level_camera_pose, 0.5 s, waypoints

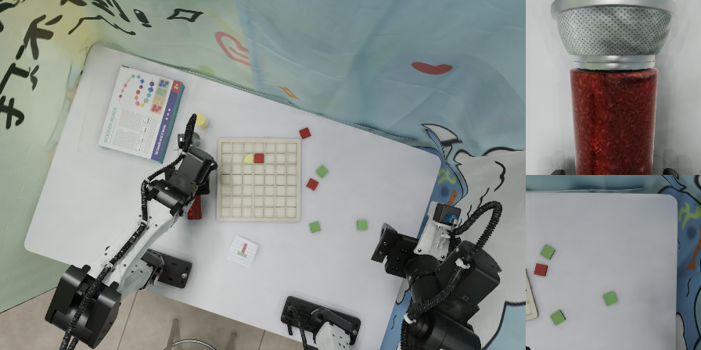R 274 726 -85, 13 88 46, 96 0 -28, 94. L -180 1009 43, -2 96 28, 100 1 5, 54. Camera 1034, 0 100 4, 100 0 0
R568682229513588546596500472094 L455752261498596528600501505054

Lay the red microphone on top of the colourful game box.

L455753261500596527600499503054
